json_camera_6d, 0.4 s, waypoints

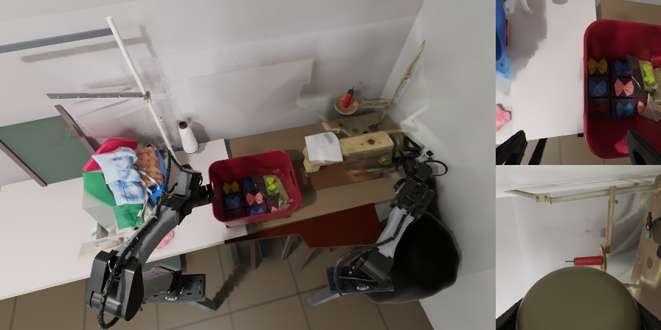R 695 -99 1232, -15 -91 38, 0 38 93, 88. L -177 108 983, 7 -3 100, 97 -25 -7, 92. Camera 1184, -3 -52 -86
{"right": {"position": [0.695, -0.099, 1.232], "rotation": [0.989, -0.138, 0.060, -0.003, 0.380, 0.925], "gripper": 0.088}, "left": {"position": [-0.177, 0.108, 0.983], "rotation": [-0.253, -0.967, -0.012, 0.965, -0.251, -0.074], "gripper": 0.092}}

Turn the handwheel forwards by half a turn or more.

{"right": {"position": [0.698, -0.103, 1.233], "rotation": [0.991, -0.117, 0.069, -0.018, 0.387, 0.922], "gripper": 0.093}, "left": {"position": [-0.177, 0.108, 0.983], "rotation": [-0.253, -0.967, -0.014, 0.965, -0.251, -0.075], "gripper": 0.093}}
